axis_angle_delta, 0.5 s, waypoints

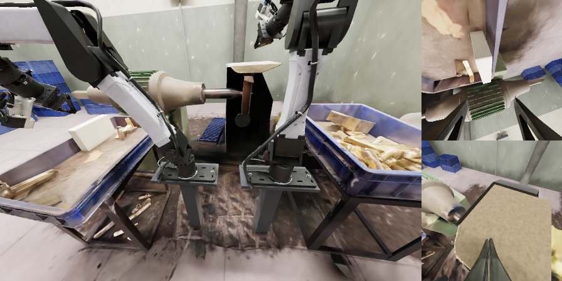R 443 -111 724, 72 45 -53, 52 -85 -1, 0. L 74 591 573, 58 21 -79, 1 96 27, 73. Camera -321 11 703, 83 13 -54, 11 -99 -6

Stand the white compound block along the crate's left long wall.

right position: 0.0 0.0 0.0
left position: -0.8 -0.6 -2.4; rotation: -0.69 0.71 -0.12 4.3; gripper: 7.3
